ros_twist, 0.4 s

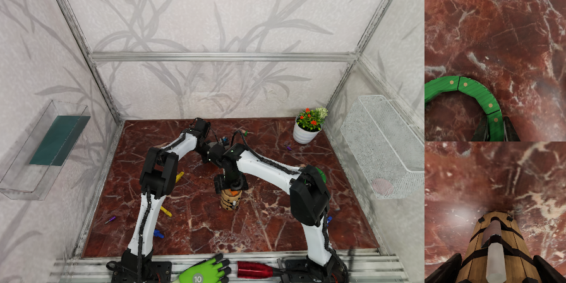R 274 -18 76, -1 0 -100, 13 -99 0, 79. L 474 30 19, 11 -55 -83, -98 -21 1, 17. Camera -124 66 885, 63 -1 -78, -1 -100 1

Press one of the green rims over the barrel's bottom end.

right_twist: {linear: {x: 0.062, y: -0.098, z: 0.057}, angular: {x: 0.00, y: -0.01, z: -0.31}}
right_gripper: {position: 0.071}
left_twist: {linear: {x: 0.000, y: 0.000, z: 0.000}, angular: {x: 0.00, y: 0.00, z: 0.00}}
left_gripper: {position: 0.012}
